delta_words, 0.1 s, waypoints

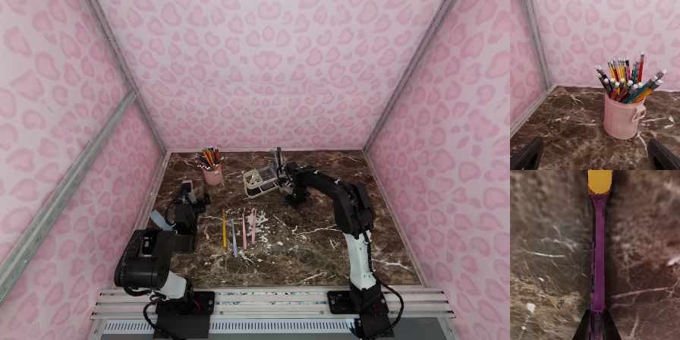R 182 876 499, 0 100 0, 77 0 63, 10. L -265 731 501, -12 6 99, 99 2 12, 92. Camera 889, -1 77 63, 100 1 0

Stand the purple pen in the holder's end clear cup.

R right 40 up 8 near 46 tipnear 1 cw 1 tipright 1 close 10
